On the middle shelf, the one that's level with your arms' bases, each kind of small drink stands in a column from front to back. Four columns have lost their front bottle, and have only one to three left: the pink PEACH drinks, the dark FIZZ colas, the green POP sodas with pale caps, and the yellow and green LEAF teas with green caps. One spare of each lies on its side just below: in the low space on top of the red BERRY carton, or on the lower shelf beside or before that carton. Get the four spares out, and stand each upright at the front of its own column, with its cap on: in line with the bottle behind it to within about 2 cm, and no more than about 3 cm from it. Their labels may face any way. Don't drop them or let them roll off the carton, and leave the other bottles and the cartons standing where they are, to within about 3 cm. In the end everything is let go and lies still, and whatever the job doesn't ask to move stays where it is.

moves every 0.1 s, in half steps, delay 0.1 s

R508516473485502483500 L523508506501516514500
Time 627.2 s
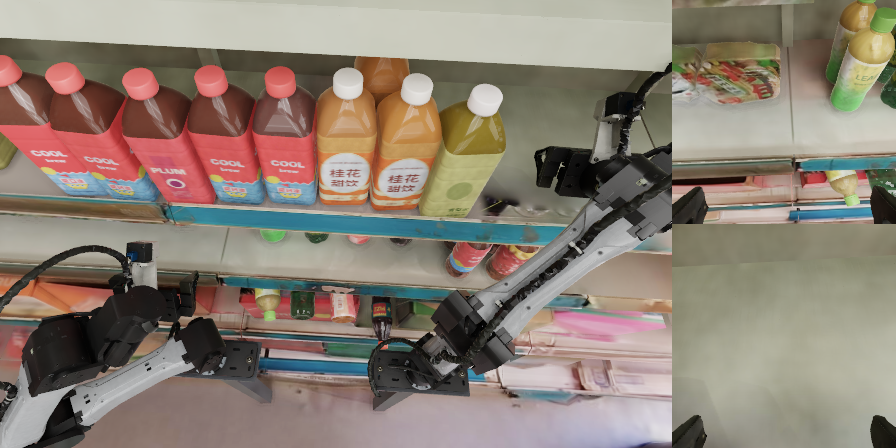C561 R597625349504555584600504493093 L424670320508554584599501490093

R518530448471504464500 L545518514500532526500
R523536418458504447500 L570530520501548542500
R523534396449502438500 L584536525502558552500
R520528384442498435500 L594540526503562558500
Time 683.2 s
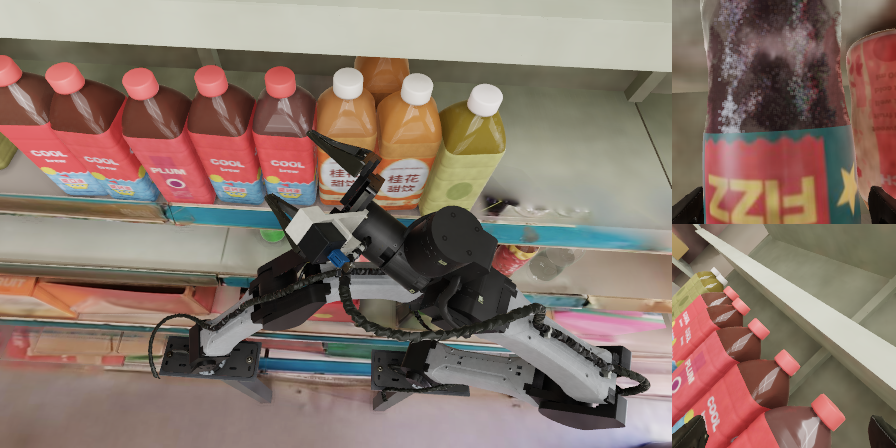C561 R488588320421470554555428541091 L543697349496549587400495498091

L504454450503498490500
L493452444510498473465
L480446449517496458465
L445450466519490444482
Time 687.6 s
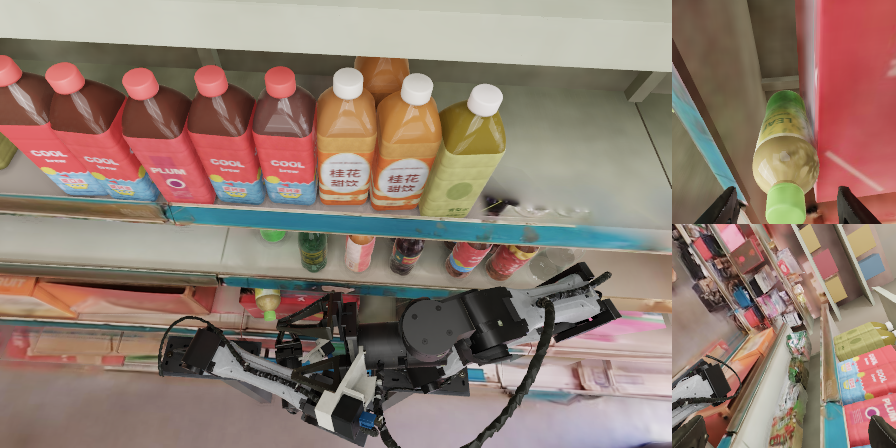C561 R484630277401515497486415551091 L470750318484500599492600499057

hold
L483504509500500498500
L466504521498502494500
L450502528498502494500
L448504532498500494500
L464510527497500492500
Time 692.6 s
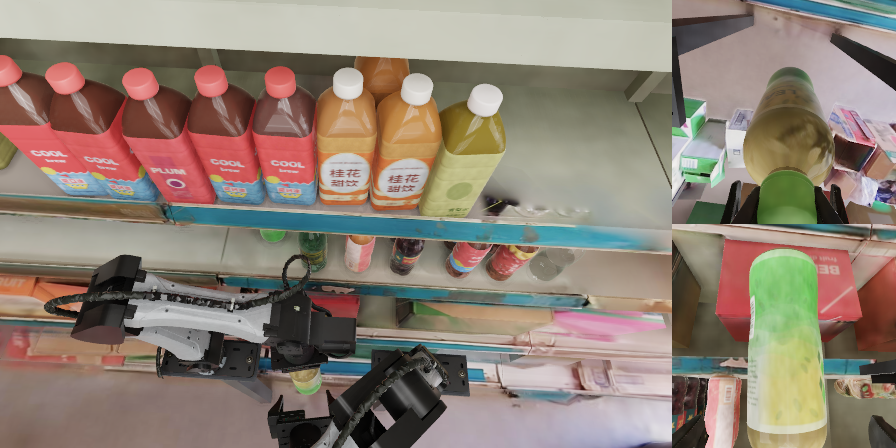C561 R485715271494566575400500492091 L483704285499600491599502514028

R513472517519498488500 L523462486495498484490
R515474517517498487500 L529462486495500482490
R515474515517496487500 L531462485495500482490
R515480517515498485500 L527466488495502482490
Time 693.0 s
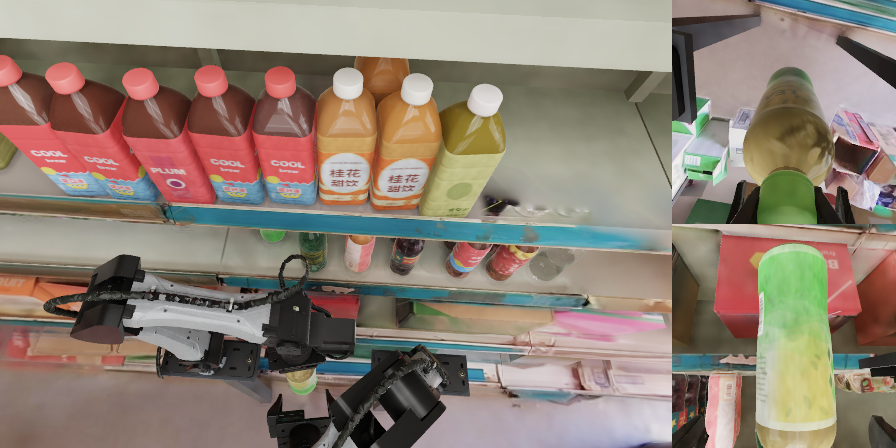C561 R485714271493565576400499492091 L483703284498600491599503515028

R515484515513498487500 L519478492495502488490
R513488513511500489500 L509492493496500494490
R511490509507500491500 L506498496
R506494505504500496500 L504500498
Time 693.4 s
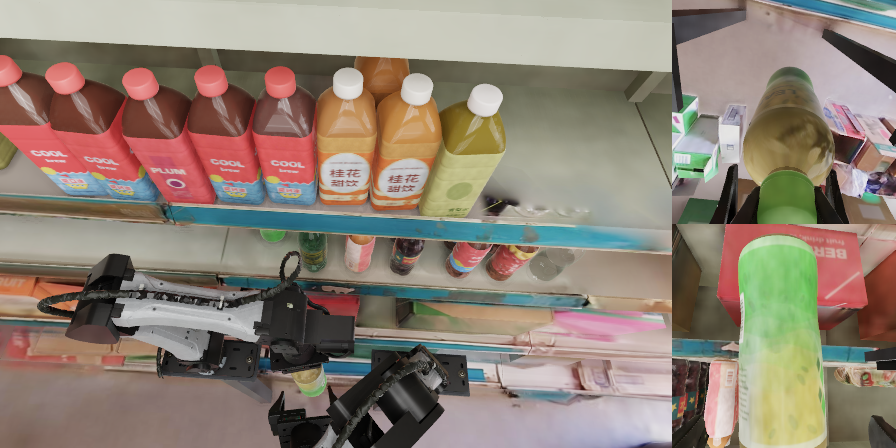C561 R486712273496561579400504491091 L485700283504599490599498515028

R502498502 L504500500
L504500500
L504500500
L504500500
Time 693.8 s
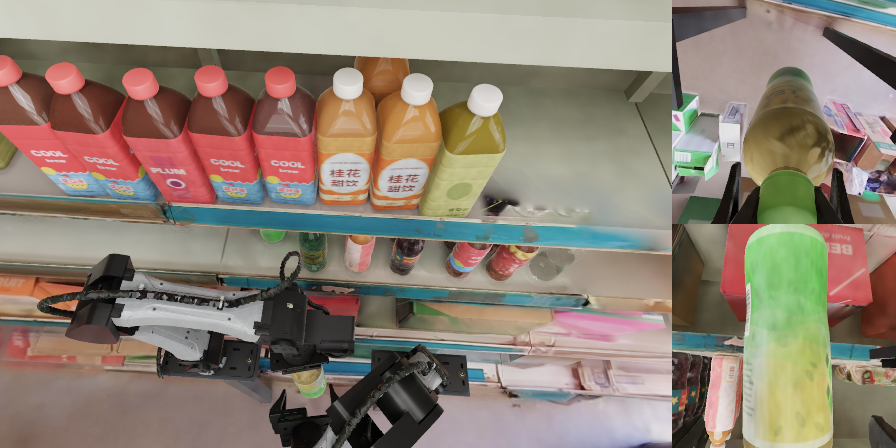C561 R486711273497560580401506491091 L485700283504599489599498515028

R493510517502496502500
R485520533504494504500 L504500502
R488528551504496502500
R491532563504498500500
R492528553502500500500
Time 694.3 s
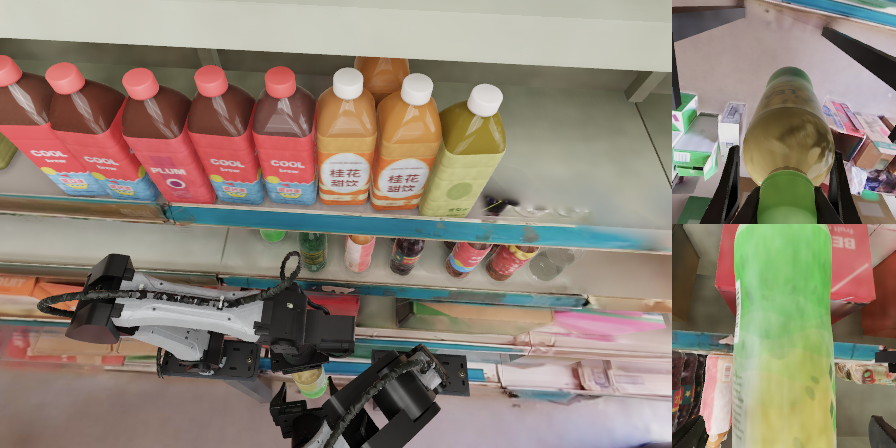C561 R486714279496557582401507491091 L485699283504599489599497515028

R493522539
R492512519
R495508508
R494502502496498504460
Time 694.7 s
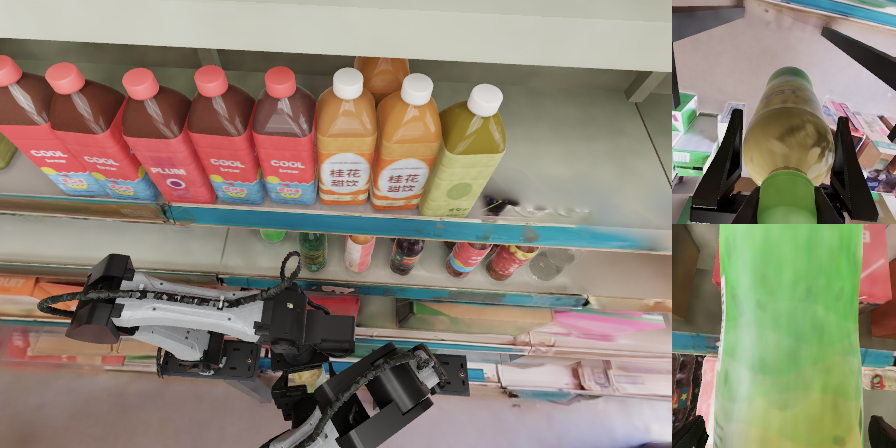C561 R486717285498556583401509492091 L486699283504599489599497515028

R496500502496498504460
R496500502496500502460
R496500502496498504460
R496500502496498504460
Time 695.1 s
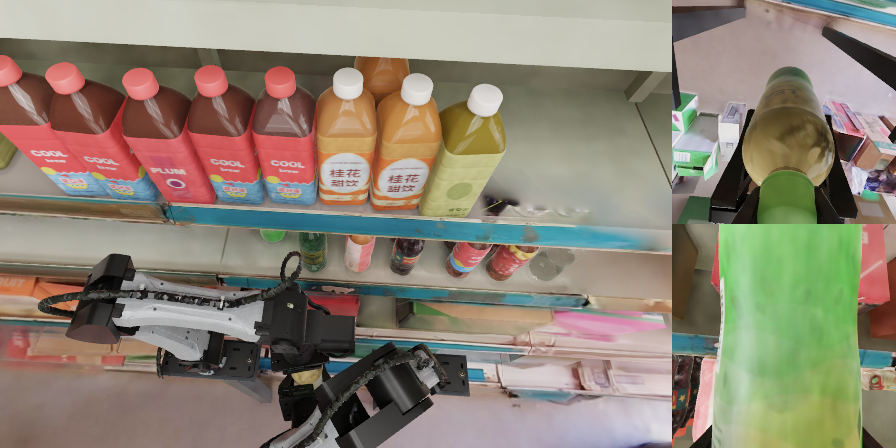C561 R486717285498556583401509491063 L485700283504599489599498515028

R496500502496500502460
hold
hold
hold
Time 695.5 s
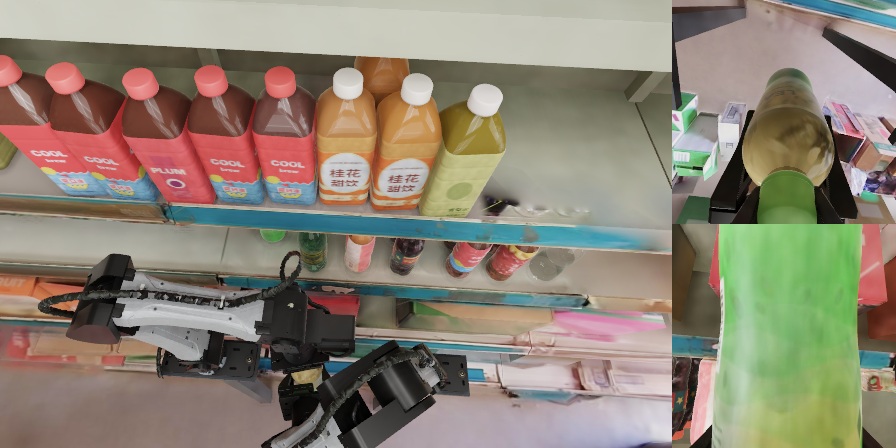C561 R486717285497557582401508490063 L485700283504599489599498516028

hold
hold
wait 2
L500500498500502500529
L500500498500502500529
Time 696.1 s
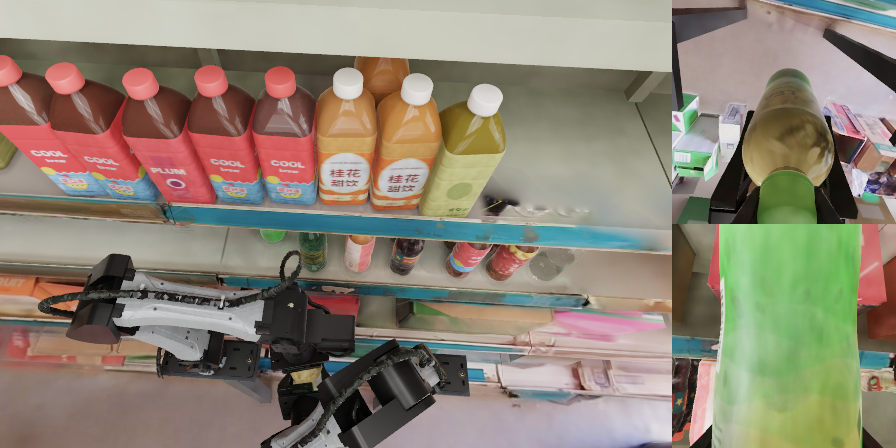C561 R485717285497557582401507491063 L485700284503599490599498515030

L500500498500500500524
R504490502506496498490 L486510503
R504488504508496495490 L482514505505500508500
R504488504508496495490 L482514505505500508500
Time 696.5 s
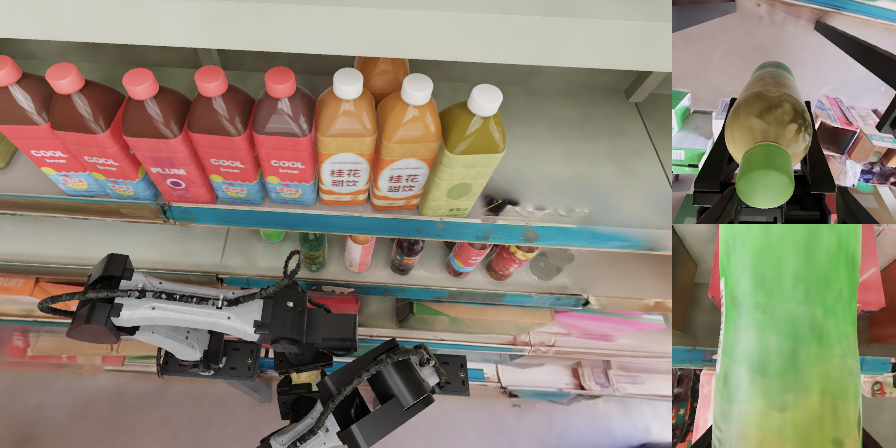C561 R485718284497560580400505493063 L488698282508599487599494514055

R504488506508496497490 L473508516503502510500
R504488506508496497490 L468500529503506512500
R502490504506496500490 L467478561511504509500
R500492504 L467460587518498504500
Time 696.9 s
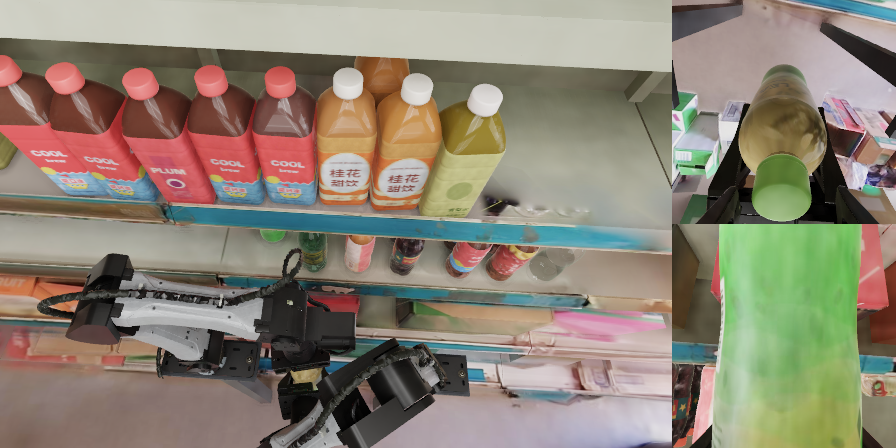C561 R486718285498559581401507492063 L485699284504599488599497513055

R498494502 L468422599537498489500
R498496502 L468392599552500478500
L467372583565506464500
L466366573571510460500
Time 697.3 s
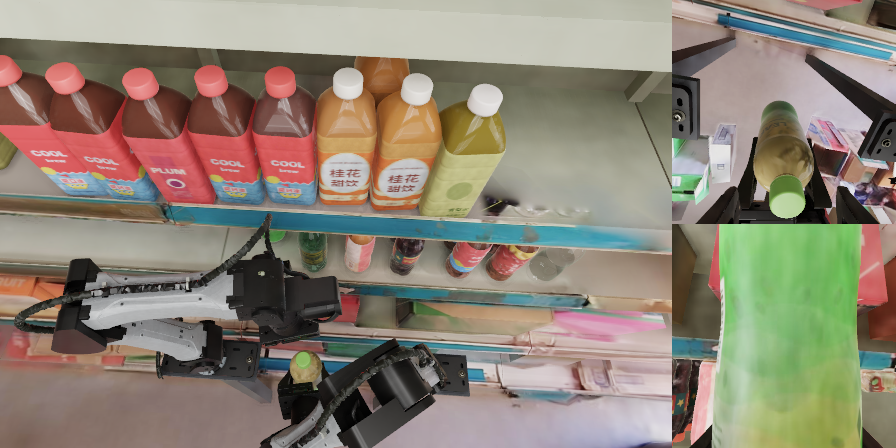C561 R486717285497557582401507491063 L482687297514599504598486515055

L472364569575514458500
L480360572575514456500
R478462524502494502490 L485356588577508456500
R458426550504488506490 L488352597579504455500
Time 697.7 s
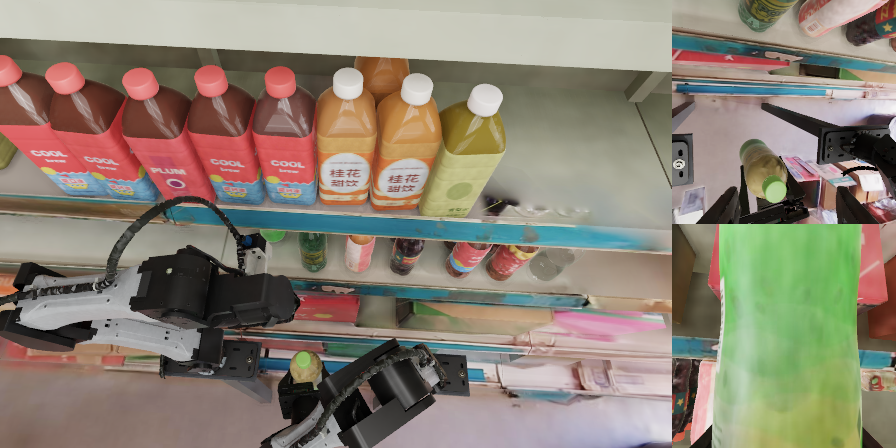C561 R486717285497557582401507491063 L478668304537588529592462499055

R443402587501494510490 L481350608581494459500
R433396616499500514490 L475342612583486461500
R432400628501506510490 L469342605584478467500
R426402627503506508490 L462338595584474469500
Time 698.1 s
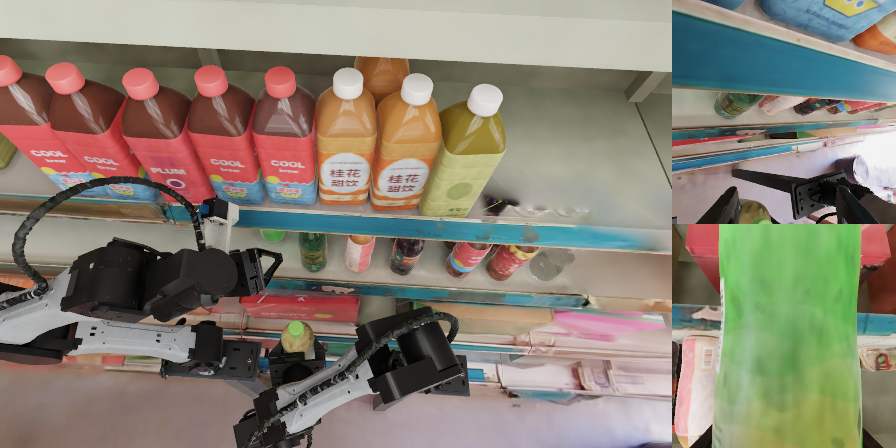C561 R481703300497559581400502494063 L472646319555559560581445481055

R418406623508510503490 L454344578578472475500
R418410625512514501490 L443352569573466480500
R418424625516522497490 L456386548557472489500
R424446627517528491490 L465414533544476492500
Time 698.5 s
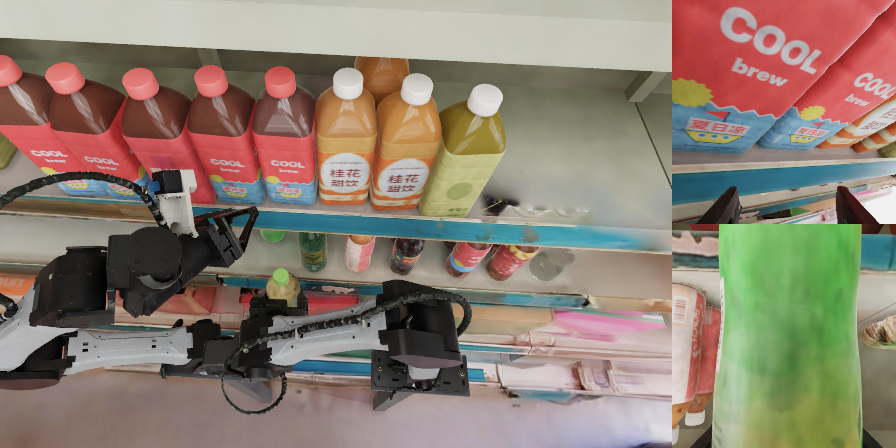C561 R474688320507558581400503506063 L464627329550528582578445471055

R430482622515534493490 L480446520528484496500
R436504620514538501490 L489466513516490497500
R448520597511534507490 L495476510510492495500
R454526572511530515490 L499480506507496493500
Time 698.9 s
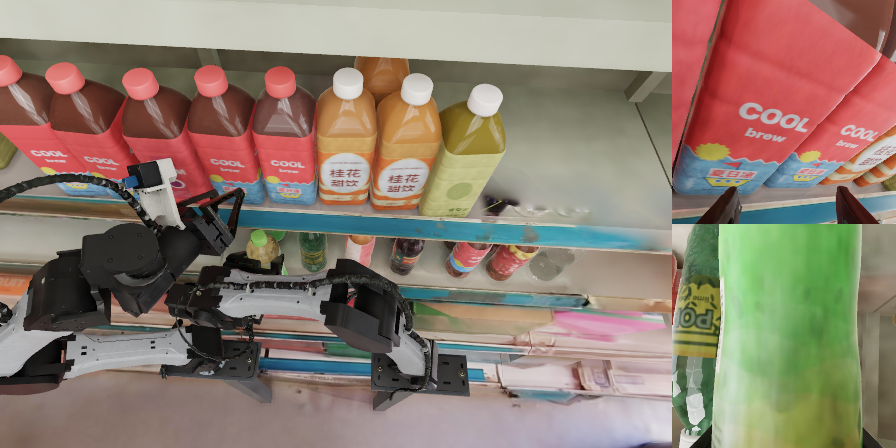C561 R465686337524554581403509523063 L460621332545517588580449469055

R469516541511518515490 L499480506505496494500
R476504522509510513490 L499482506505496494500
R479496514509504511490 L498486504503496494500
R477494514509502511490 L500490502
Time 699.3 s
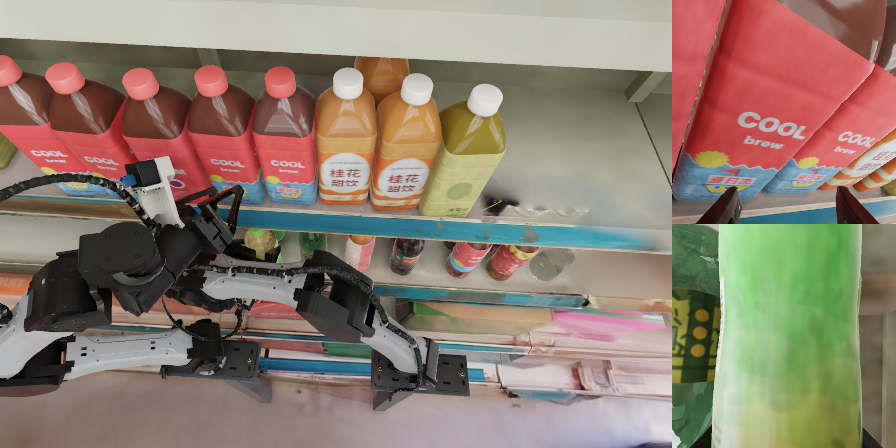C561 R463690345534552578407508536063 L460619332544515589580448469055

R473498516509500513490 L500496502
R473500516509500513490
R475500514507500511490
R479500512507500509490 L504502498
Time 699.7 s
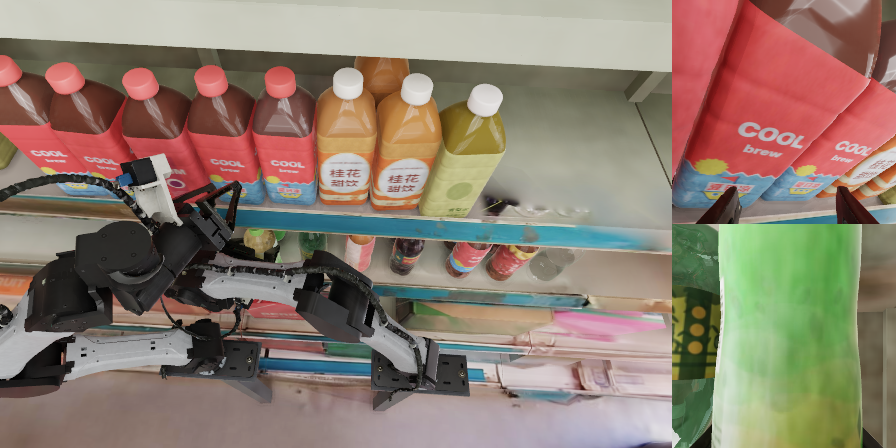C561 R462689345534552578407506536063 L460618333543513589579447470055

R487500507504500506490 L504502498
R494498504
hold
hold
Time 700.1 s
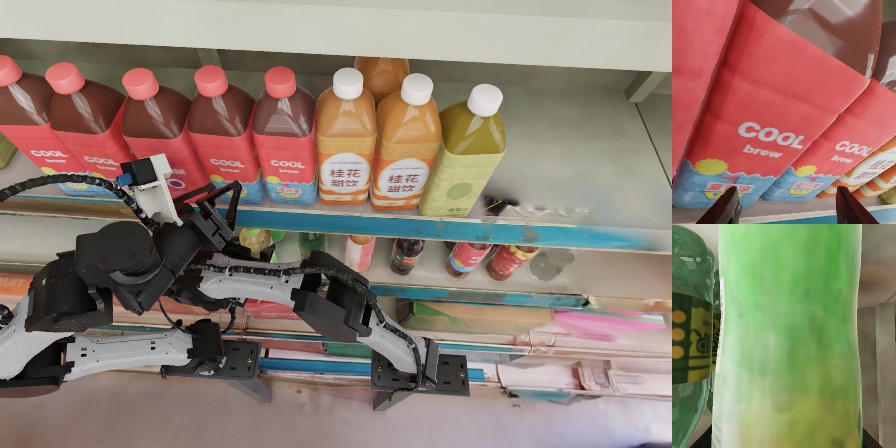C561 R460690346532551580407502536063 L460618333543513590579447470055

hold
hold
hold
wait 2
R497508510500498500490
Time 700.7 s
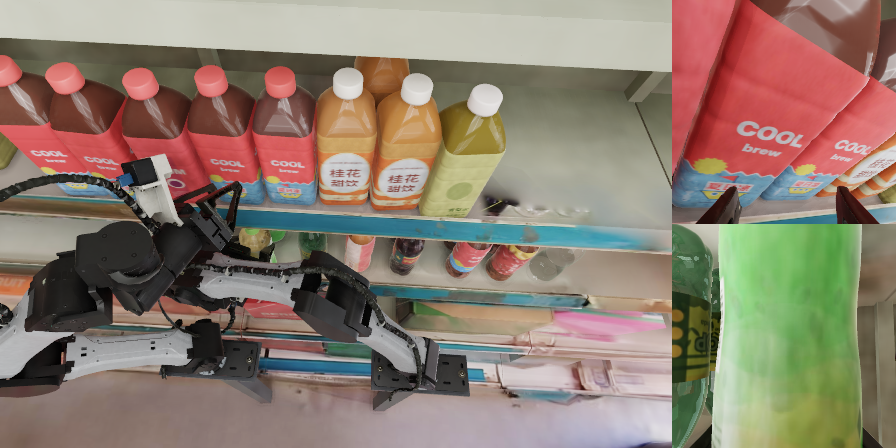C561 R460689346532551580407502536063 L460618333543513589579447469055

R494514521502498502490
R499522532502498500490
R507526540501500494490
R515532539499500490490
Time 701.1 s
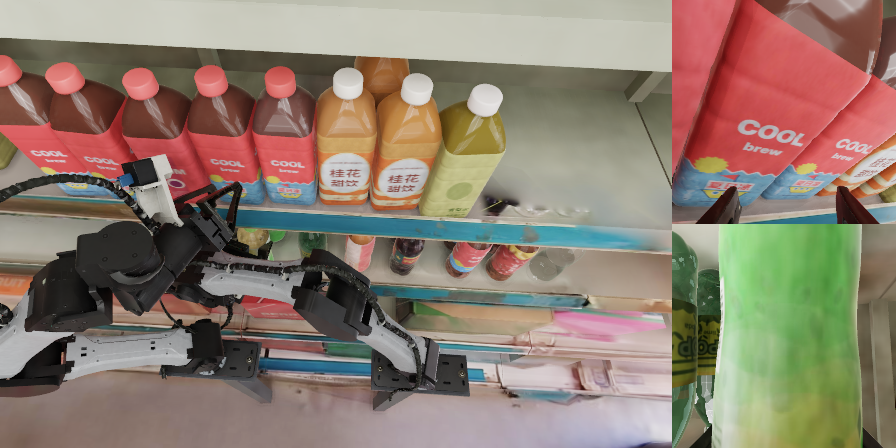C561 R459690349530551580407499536063 L460618333543513589579447470055

R515532533499500490490
R512534519499498492490
R507536507500498494490
R504536502498498494490
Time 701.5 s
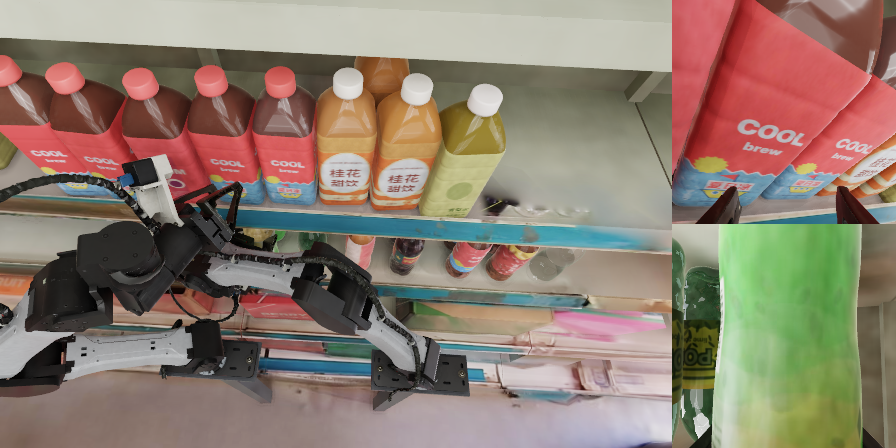C561 R461693354532550580407501537063 L460618333543514589579447470055

R504532500498498494490
R506524500
R508518499
R508516499
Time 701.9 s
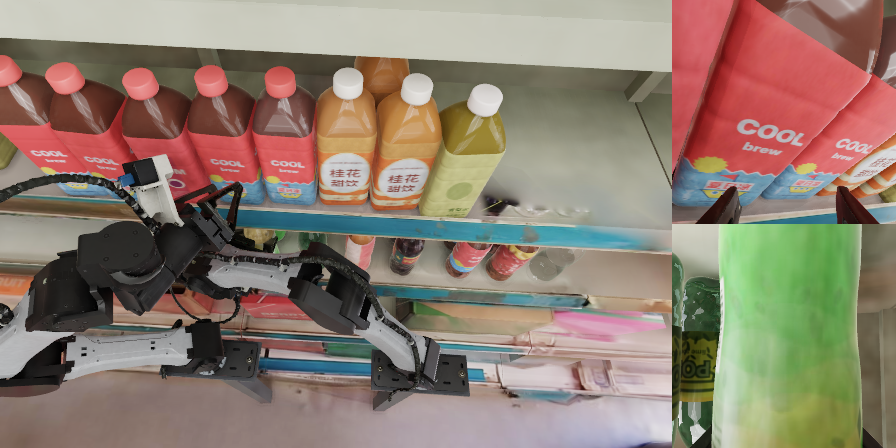C561 R460696354532550580407502536063 L460619333543514589580447470055

R506514500
R508514497
R506510500
R504506500
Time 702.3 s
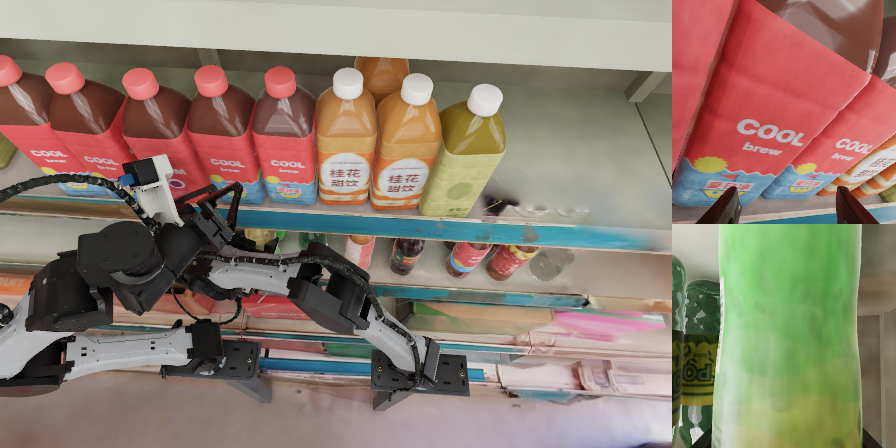C561 R461697354533550580407503536063 L460619333543514589580447470055

R504506498
R504506498
R504506498
R502506498
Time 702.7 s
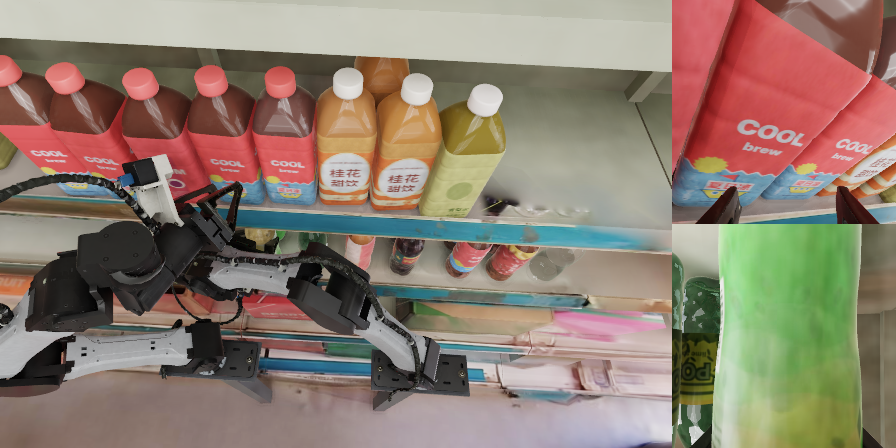C561 R461697354533548581407503536063 L460618333543514589579447470055

R502506498
R502506498496500500529
R502506498496500500529
R502506498496500500525
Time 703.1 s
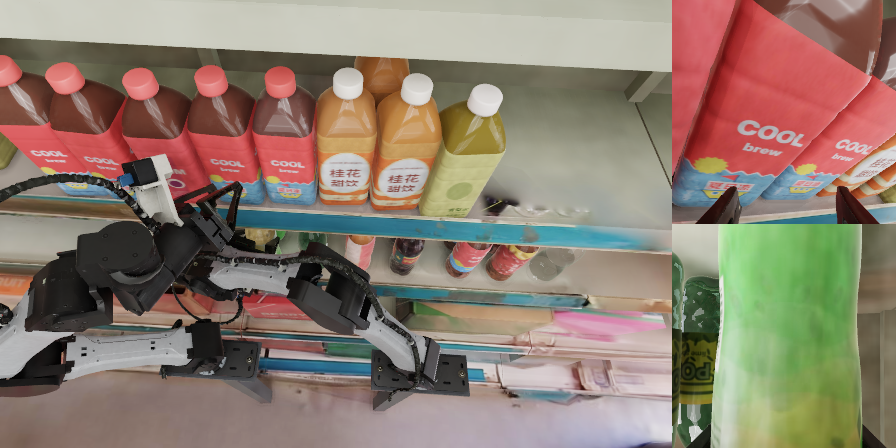C561 R461697354533548581407504536078 L460618333543514589579447470055

R500508494
R498506494
R498506494
R498506494
R501500486494502500500
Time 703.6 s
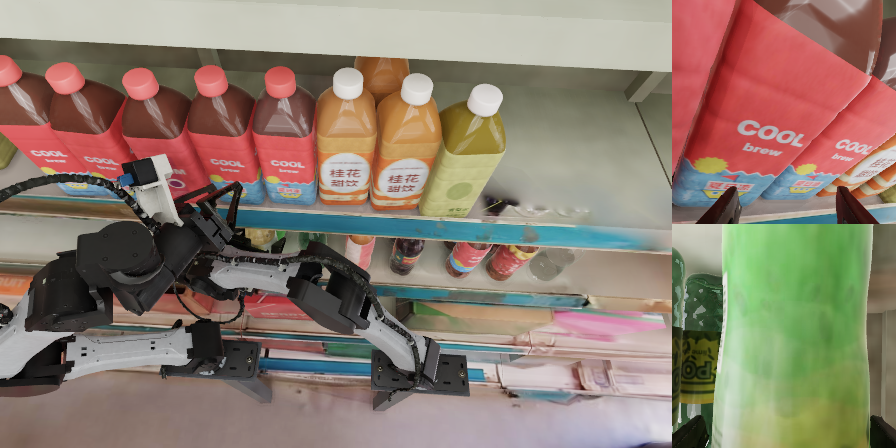C561 R462697355534548581407505536091 L460618333543514589579447470055

R502492478496502498500
R498476470
R489462463
R478456458
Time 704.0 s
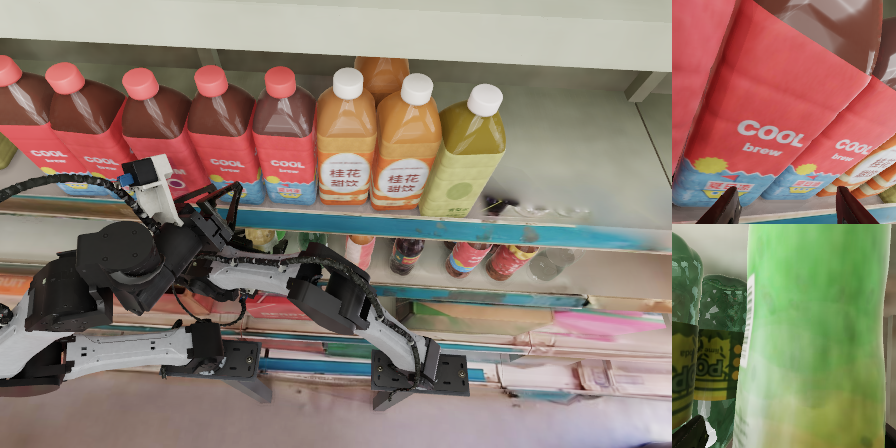C561 R463696352535549580407507536091 L460618333543514589579447470055

R478460456
R483472463498502500500
R485490469498502498500
R494508480498502494500
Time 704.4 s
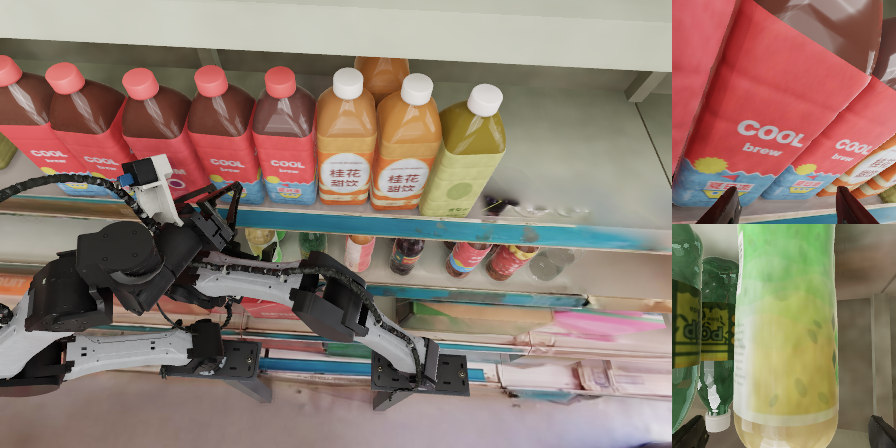C561 R458686347532549581407501536091 L460618333543514589579447470055

R497518488498502494500
R497518492498502494500
R496518494
R494518495
